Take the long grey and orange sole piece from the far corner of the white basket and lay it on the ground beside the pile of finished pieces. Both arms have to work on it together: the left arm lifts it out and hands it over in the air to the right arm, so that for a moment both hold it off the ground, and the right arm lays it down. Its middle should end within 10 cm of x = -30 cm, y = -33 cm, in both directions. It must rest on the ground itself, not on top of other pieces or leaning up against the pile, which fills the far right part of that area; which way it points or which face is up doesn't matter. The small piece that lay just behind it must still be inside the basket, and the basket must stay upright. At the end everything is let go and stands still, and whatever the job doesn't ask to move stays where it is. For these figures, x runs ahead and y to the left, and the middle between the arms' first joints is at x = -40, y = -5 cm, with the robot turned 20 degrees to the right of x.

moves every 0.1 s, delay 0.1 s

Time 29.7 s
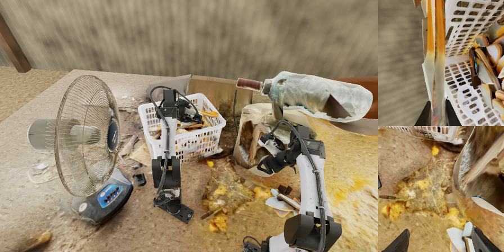C542 R581670378466584543582504558070 L506649449552543574470590468015

R497499502500496500500 L524503462504506498490
R493498503500493500500 L525508462504506499490
R491499504500490501500 L525512463503506500490
R489502504499489501500 L522515465503504501490
R488502504499488501500 L520518467503503501490
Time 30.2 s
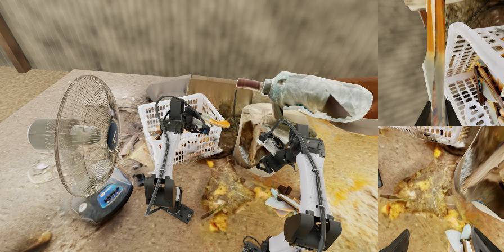C542 R579668379463583541578503563070 L518650433563536569468593481015

R488501504500488501500 L518520469502502502490
R488500504500488501500 L517522470502502502490
R488501504500488502500 L516524472503501502490
R488501504500488502500 L514526473502500502490
R487501504500488502500 L511528474502499502490
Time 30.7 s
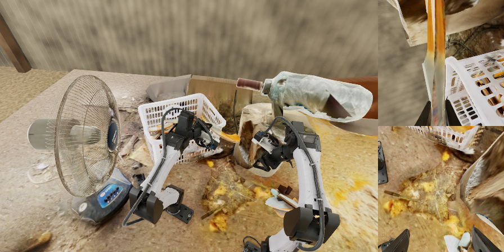C542 R575668381457583537568503573070 L529656418570533563464593492015

R486501504500487501500 L510529475503498502490
R486501504499488501500 L509530476503498502490
R486502505499489501500 L507531479502497502490
R486503506499490501500 L504528484502495502490
R487504504499491502500 L501524488502495501490
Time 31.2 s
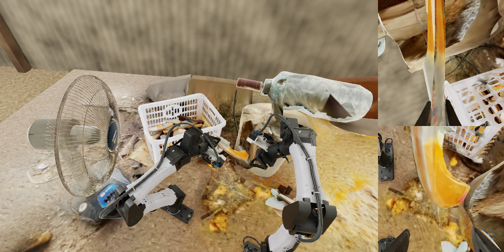C542 R570667383453582532558502581070 L537665405576530558463593501015

R489504503499493502500 L499521492501494501490
R491503502499494502500 L498518494501494501490
R493503502499495501500 L496513498501494500490
R491503503499495501500 L493509502500494500490
R490504503498495501500 L492506504500494500490
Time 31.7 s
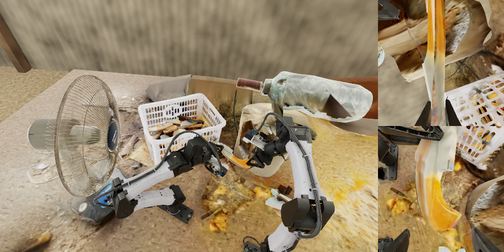C542 R567667384450582530553501585070 L540670401576529558462592503015

R489505504498494501500 L494506503500495500490
R490505504498495501500 L494506502500496500490
R490505504498495501500 L495506502499497500490
R491504504498495501500 L495506502499497500490
R492504503498495501500 L495506502499497500490
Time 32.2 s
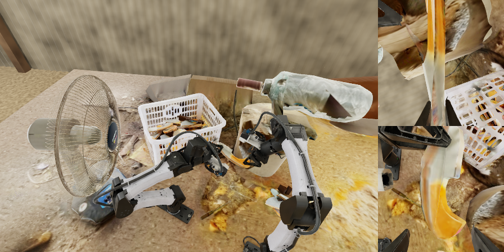C542 R563667385449582527548501588070 L539670401575529560462592503015

R495504501498497501500 L495506502499497500490
R497504500498498501500 L495506502499497500490
R498504500498498502500 L495506502499497500490
R498504500498498501500 L495506502499497500490
R498504500 L495506502499497500490
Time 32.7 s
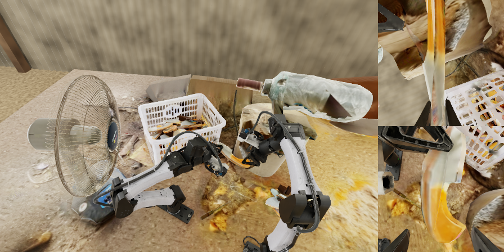C542 R562667386448582526546501589070 L539670401575529560462592503015

R498504500 L495505502
R498504500 L496504501
R498504500 L497502501
R498504500 L498502501
R499504500 L499502501
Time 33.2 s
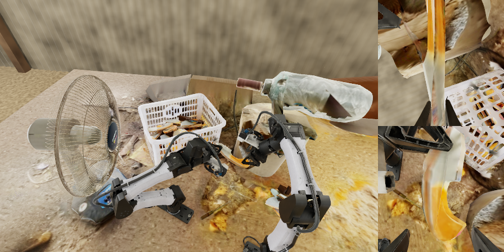C542 R562667386448582526546501589070 L538671402574529561462593502014

R499503500 L499502500
R499502500 L499502500
L499503500
L499502500
L499502500
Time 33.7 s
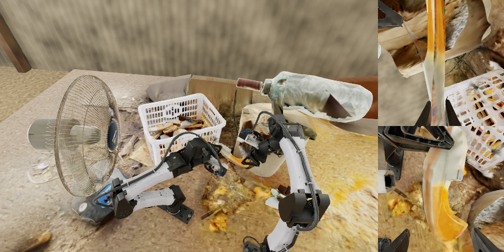C542 R562668386448582524545502589070 L538671402573529561462593501014

L499502500
L499502500
L499502500
R492506502499500501500 L499502500
R485511504498500501500 L499502500
R480517505496501501500 L500502500
R481520504494503500500 L500502499
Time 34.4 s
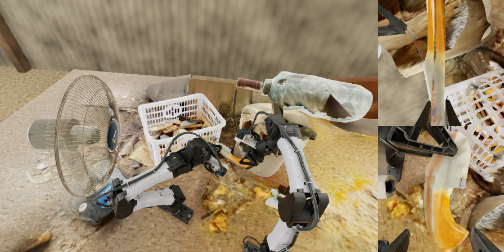C542 R558669387447581524542501591070 L538671402573529561462593501014

R488517502494504500500
R493517503495505499500
R496518504496505499500
R496518503497504498500
R498516502497504498500
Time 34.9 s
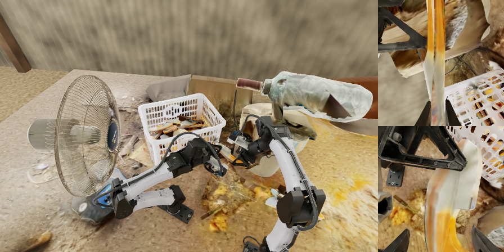C542 R552674388445581521542505591070 L538671402573529561462592501014

R499513501497504498500
R499512501498504498500
R499512502498504498500
R500511501498504498500
R501509500498504498500
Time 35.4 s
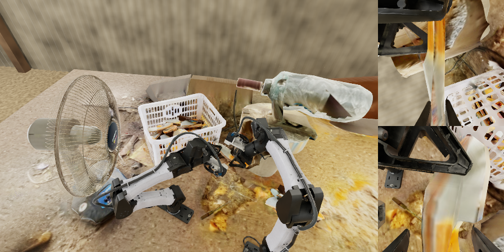C542 R550677389445581521542505590070 L538671402573529562462592501014

R502509500498503498500
R503507500499503498460
R504507500499503498460
R504506500499503498460
R505506500499504497460
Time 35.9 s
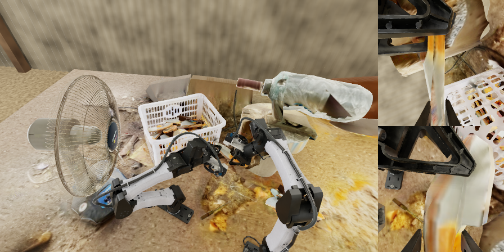C542 R549678389444581520542506590042 L538671402572529562462592501014

R505506500499504497460
R505506500499504497460
R505506500499504497490
R505506500499504497490
R505505500499503497490
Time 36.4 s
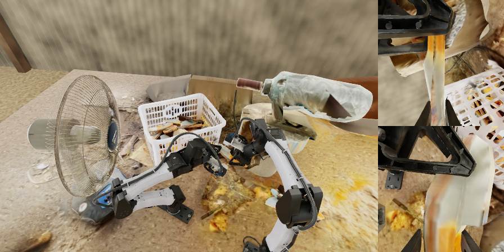C542 R549678389444581520543507590042 L538672402572530562461592501014

R504503500499503497490 L501498500
R504503501500503497490 L500497500
R504503501500502497490 L500498500
R504503501499502498490 L500497500
R504503501500502498490 L500497500
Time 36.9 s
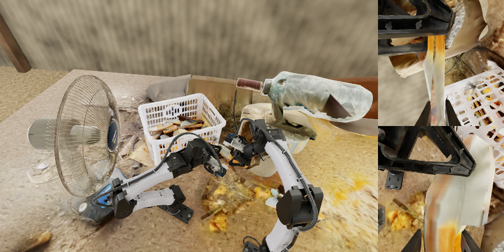C542 R549678389445581520543507590042 L538672402573530562461592501014

R504503501500502498490 L500497500
R504503501500502498490 L500497501
R504503501500502497490 L500497501
R504502501500502497490 L500497501
R504502502500502498490 L500497500
R504503502500502498490 L500497501501500499529
R504502502 L500497501501500499529
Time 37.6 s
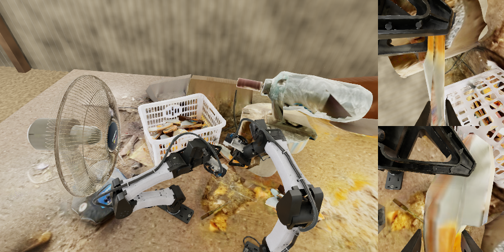C542 R549679389446581521544506590042 L538672402573530562461592501021

R504502501 L500497501501500499521
L500497501
L500497501
L500498501
R499497499 L491494493
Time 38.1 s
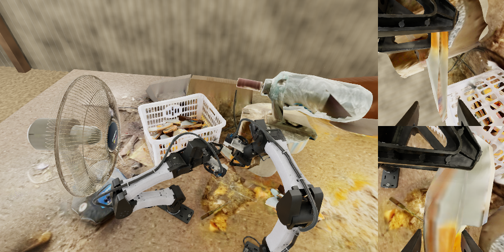C542 R550680389448583522546506589042 L538672402573530562461592501042

R499495499 L482491486
R504494497 L476488482
R509492494 L475481485501497497500
R518492486500499500490 L478477490502496496500
R526491481 L481478494502495496500
